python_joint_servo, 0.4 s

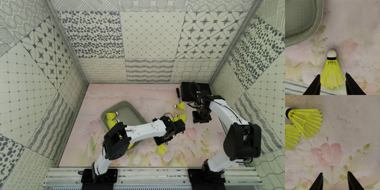R joints 0 93 72 -67 0 0, 292 -306 112, 2 -2 -100, 0 -100 2, 40. L joints -67 118 98 -69 -10 -90, 181 -51 91, 14 4 -99, 38 -92 2, 40. Camera -106 62 878, 63 0 -77, 0 -100 0
right.servo_j([0.004, 1.618, 1.258, -1.174, 0.008, 0.002])
right.gripper.move(0.040)
left.servo_j([-1.173, 2.052, 1.719, -1.212, -0.168, -1.566])
left.gripper.move(0.040)

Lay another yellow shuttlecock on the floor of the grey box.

left.servo_j([-1.182, 2.080, 1.735, -1.223, -0.188, -1.580])
left.gripper.move(0.041)
